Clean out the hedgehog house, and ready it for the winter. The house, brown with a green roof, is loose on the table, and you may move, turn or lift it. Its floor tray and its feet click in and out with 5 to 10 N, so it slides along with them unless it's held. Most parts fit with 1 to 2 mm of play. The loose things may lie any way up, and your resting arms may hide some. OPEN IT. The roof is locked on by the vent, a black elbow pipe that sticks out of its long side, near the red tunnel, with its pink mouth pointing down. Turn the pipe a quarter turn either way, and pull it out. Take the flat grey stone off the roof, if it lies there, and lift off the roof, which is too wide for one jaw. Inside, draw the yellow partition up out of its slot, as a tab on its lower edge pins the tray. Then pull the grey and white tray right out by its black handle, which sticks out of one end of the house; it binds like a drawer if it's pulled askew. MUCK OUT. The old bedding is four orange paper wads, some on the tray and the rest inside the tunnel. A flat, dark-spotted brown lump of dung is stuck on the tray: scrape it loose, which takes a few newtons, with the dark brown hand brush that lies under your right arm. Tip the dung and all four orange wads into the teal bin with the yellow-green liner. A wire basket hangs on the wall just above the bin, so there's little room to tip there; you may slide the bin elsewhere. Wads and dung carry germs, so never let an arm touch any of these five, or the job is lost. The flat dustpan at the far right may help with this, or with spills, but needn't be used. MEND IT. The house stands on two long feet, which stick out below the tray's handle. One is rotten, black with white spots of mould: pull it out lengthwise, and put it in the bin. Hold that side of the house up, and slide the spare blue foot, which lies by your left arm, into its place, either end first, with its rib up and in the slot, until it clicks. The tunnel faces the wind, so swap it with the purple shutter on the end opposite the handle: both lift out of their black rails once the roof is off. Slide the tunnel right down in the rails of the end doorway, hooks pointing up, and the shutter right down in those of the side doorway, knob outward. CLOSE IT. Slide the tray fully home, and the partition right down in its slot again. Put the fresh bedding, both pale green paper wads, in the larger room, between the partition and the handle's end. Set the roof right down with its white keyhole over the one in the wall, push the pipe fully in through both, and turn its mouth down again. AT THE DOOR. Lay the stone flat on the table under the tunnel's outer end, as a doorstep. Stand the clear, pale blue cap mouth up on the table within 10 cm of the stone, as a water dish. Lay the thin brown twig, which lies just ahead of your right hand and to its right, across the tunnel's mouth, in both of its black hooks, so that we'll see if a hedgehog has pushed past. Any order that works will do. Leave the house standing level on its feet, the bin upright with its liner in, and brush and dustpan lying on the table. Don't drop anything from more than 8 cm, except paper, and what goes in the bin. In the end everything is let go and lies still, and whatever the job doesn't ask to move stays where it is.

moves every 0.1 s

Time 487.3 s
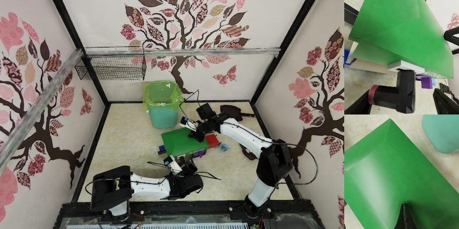C549 R523685366449584518536501593000 L515700335515549586572435525086

R506527492494500494500 L483510496491499535500
R506526491493500494500 L483510496491500535500
R506527491493500494500 L484509495490500535500
R506527491493500494500 L483509494490501534500
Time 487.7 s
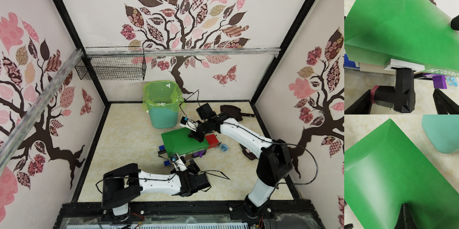C549 R523685366449584518536501593000 L515701335503557582585455528086

R506527492494500494500 L482508494489501534500
R506527492494500494500 L481508494489501535500
R506527492494500494500 L481507495489501536500
R506526491493500494500 L479506495488501536500
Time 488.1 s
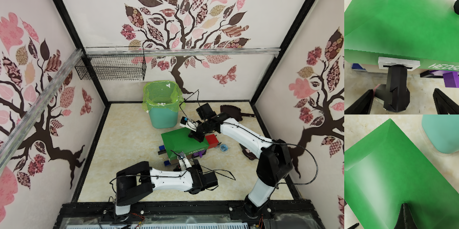C549 R523685366449584518536501593000 L516703335487562578593481531086

R506527491493500494500 L478505494488501537500
R506527491493500494500 L477504494488501537500
R506527492494500494500 L477503493487501537500
R506527492494500494500 L476502493487501537500
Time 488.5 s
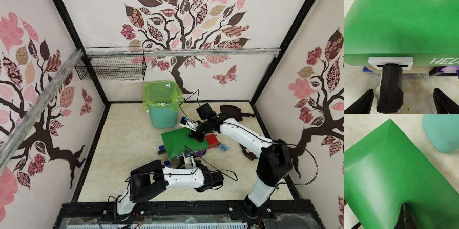C549 R523685366449584518536501593000 L515704335471562573595507531086

R506527492494500494500 L476500493488501536500
R506527491493500494500 L476499493489501532500
R506527491493500494500 L476498493490501528500
R506527492493500494500 L477496493492501522500
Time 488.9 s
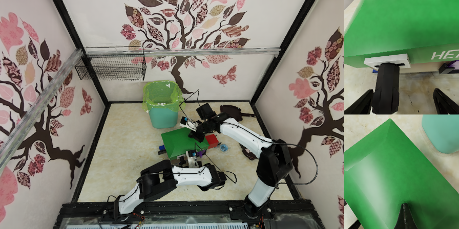C549 R523685366449584518536501593000 L514705334460560569592527530086

R506527492494500494500 L480495494494501518500
R506527492494500494500 L482495495495501515500
R506527492494500494500 L485496496495501513500
R506527492494500494500 L486497496496501512500
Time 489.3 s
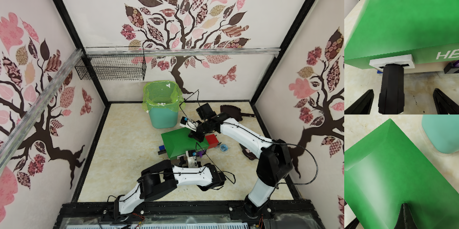C549 R523685366449584518536501593000 L513705334457559568590531529086

R506527492494500494500 L486497496496500512500
R506527491493500494500 L487498496496500511500
R506526491493500494500 L489498497497500509500
R506526491493500494500 L491497498498500506500
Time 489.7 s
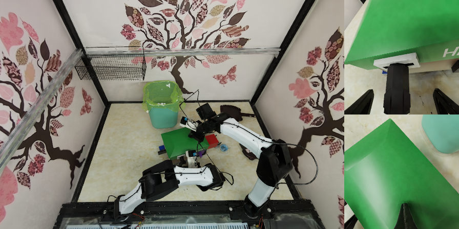C549 R523685366449584518536501593000 L510705334453558567588539528086

R506526492494500494500 L494497499499500503500
R506527492494500494500 L497498499
R506527492494500494500
R506527491493500494500
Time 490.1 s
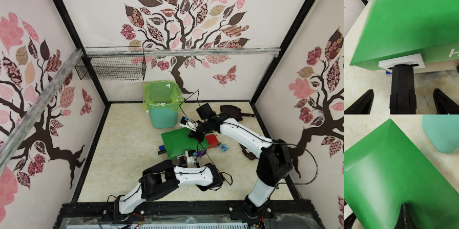C549 R523685366449584518536501593000 L509704333452557567587542528086

R506527491493500494500
R506526492494500494500
R506527492494500494500 L500500500500500499460
R506527492494500494500 L500500500500500499460
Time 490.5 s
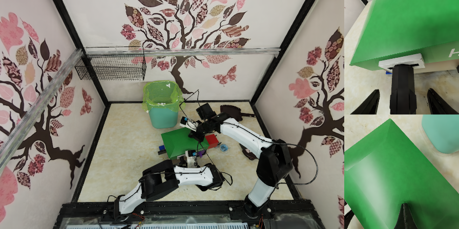C549 R523685366449584518536501593000 L509704333452557566587542528058

R506527491493500494500 L500500500500500499460
R506527491493500494500 L501500500500500499463
R506526491494500494500 L501499500500500499472
R506527492494500494500 L501499500501500499489
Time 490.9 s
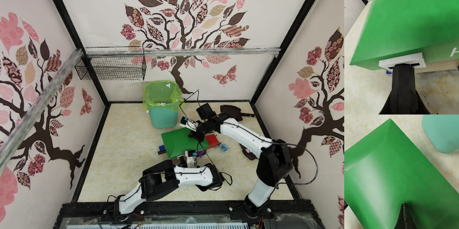C549 R523685366449584518536501593000 L509704333451557566587542528022

R506527492493500494500 L501499500501500499490
R506527491493500494500 L501499500501500499490
R506527491493500494500 L502500500502500496490
R506527492494500494500 L503500501503501492490
R506527492494500494500 L504501501504501488490
R506527491494500494500 L505501501505501486490
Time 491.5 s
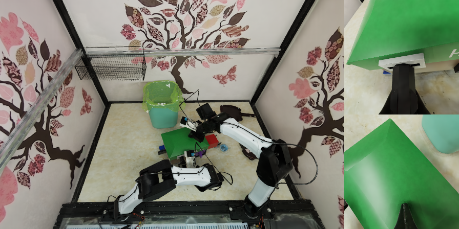C549 R523685366449584518536501593000 L509704333456559568590534528022

R506527491494500494500 L505501501505500485490
R506527492493500494500 L505501501505500485490
R506526491493500494500 L505501501506500485490
R506527491493500494500 L505501501506500485490
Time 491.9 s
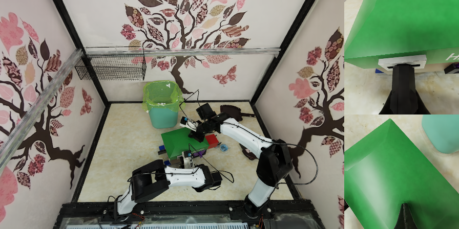C549 R523685366449584518536501593000 L511705334467562571594518528022

R506527492494500494500 L505500501506500485490
R506527492494500494500 L505500501506499485490
R506527492494500494500 L504500501505499488490
R506527491493500494500 L503500501504499490490
